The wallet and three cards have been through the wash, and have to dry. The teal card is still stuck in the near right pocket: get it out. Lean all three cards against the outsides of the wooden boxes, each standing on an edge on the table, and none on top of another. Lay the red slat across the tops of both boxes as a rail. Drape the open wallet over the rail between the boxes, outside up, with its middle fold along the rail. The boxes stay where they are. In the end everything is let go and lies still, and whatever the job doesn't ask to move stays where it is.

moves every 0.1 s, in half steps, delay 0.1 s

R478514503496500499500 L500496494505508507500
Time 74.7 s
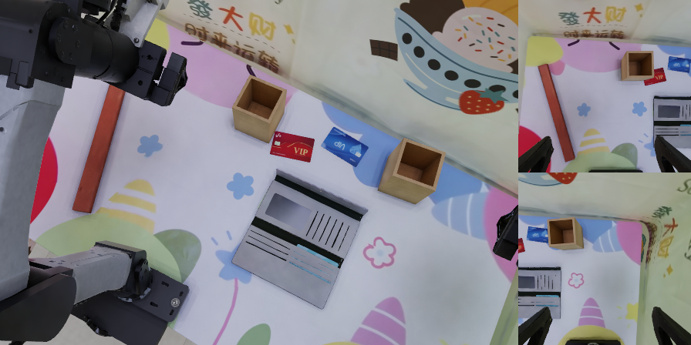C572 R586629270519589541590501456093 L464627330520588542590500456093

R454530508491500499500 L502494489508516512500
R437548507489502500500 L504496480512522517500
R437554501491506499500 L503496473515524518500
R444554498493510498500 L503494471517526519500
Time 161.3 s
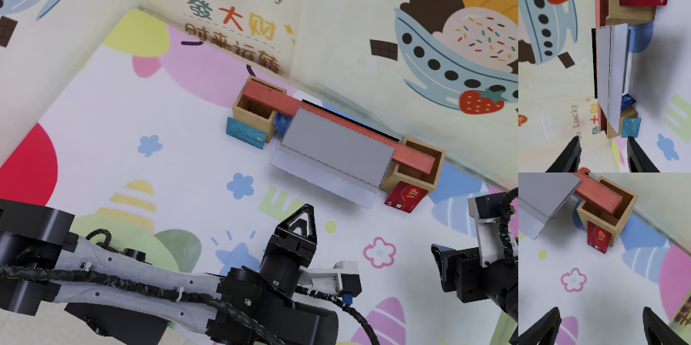C572 R577662274492582557599499516077 L519662286540532586487595471044

hold
hold
hold
hold
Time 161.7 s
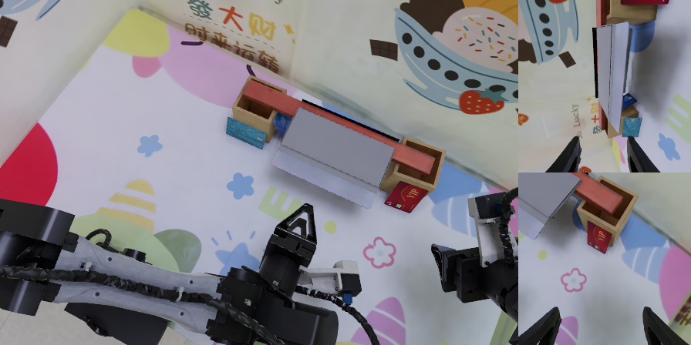C572 R577662274492582557599499516077 L519662286540531586487595472044

hold
hold
hold
hold
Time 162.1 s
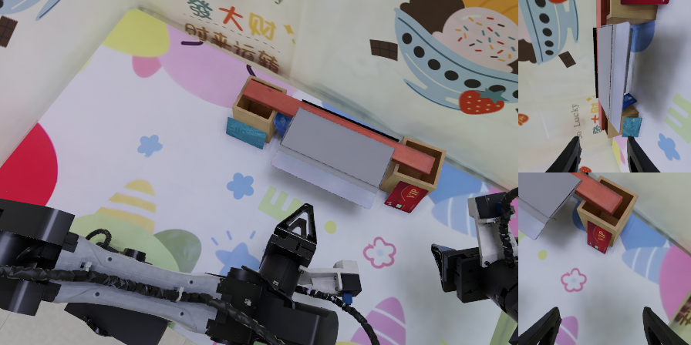C572 R577662274492582557599499516077 L519662286540531586487595472044

hold
hold
hold
hold
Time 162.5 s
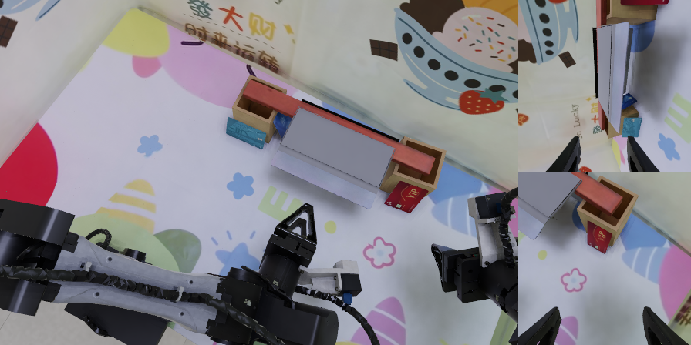C572 R577662274492582557599499516077 L519662286540531586487595472044

hold
hold
hold
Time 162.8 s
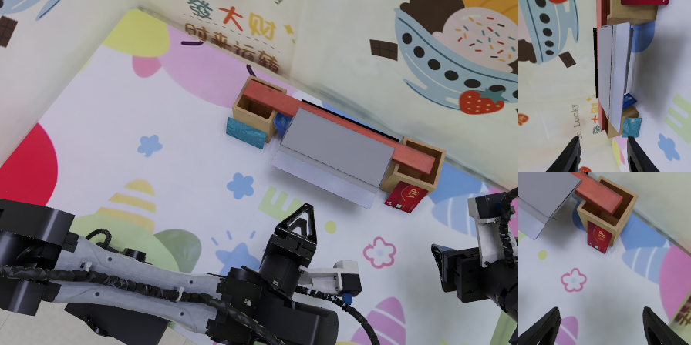C572 R577662274492582557599499516077 L519662286540531586487595471044

hold
hold
hold
hold
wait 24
done
